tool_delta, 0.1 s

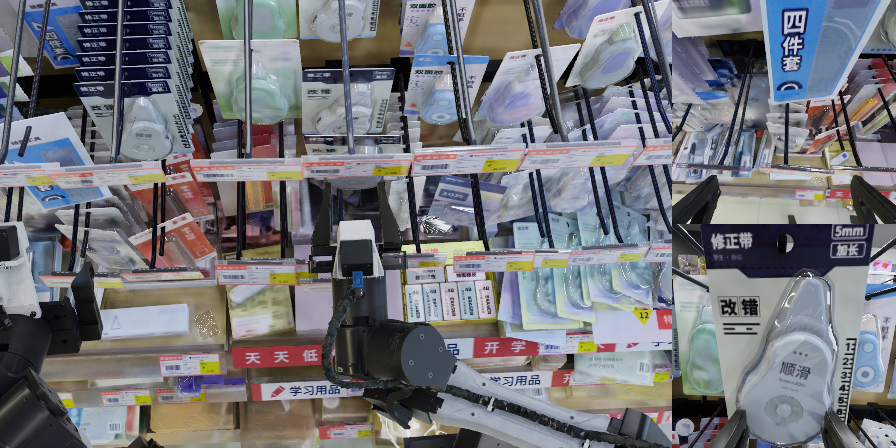R 19 759 338, -4 -33 94, 100 -5 3, 50. L -311 802 253, -7 56 83, 100 1 8, 93. Camera 1213, 0 93 36, 100 0 0

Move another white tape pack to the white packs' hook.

R496499502499499498483 L500500500500500500501
